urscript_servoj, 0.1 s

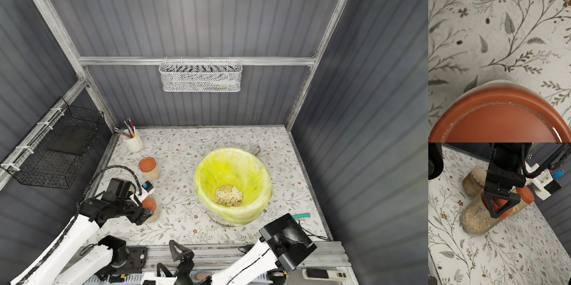R joints 117 96 57 -9 74 2, -24 83 194, 76 61 -21, 56 -47 68, 94. L joints -19 44 35 -55 10 21, 169 221 112, 35 -30 -89, -66 -75 0, 86. Camera -130 -71 883, 65 -1 -76, -2 -100 0
servoj([2.0503, 1.6684, 0.9895, -0.1645, 1.2986, 0.0422]) # right
rq_move(0) # right
servoj([-0.3238, 0.7622, 0.6121, -0.9563, 0.1729, 0.3667]) # left
rq_move(23) # left

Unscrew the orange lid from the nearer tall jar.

servoj([1.9286, 1.9328, 0.9510, 0.4776, 1.2807, 0.0650]) # right
servoj([-0.3238, 0.7622, 0.6121, -0.9563, 0.1729, 0.3642]) # left
rq_move(64) # left
